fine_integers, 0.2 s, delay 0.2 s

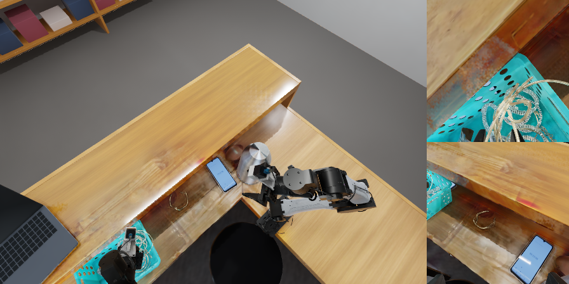R 146 -204 386, 72 47 -52, 54 -84 -1, 79. L 301 235 194, 66 -18 -73, -60 -71 -37, 22. Camera 68 21 1092, 34 -30 -89, -67 -75 0
14641,-20369,38569,-24140,-7035,-13586,7852,30060,23505,19399,-25764,11415,-11061,2151

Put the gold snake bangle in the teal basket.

14642,-20366,38561,-24153,-7038,-13567,7932,29817,26847,17485,-25435,14539,-11234,1673
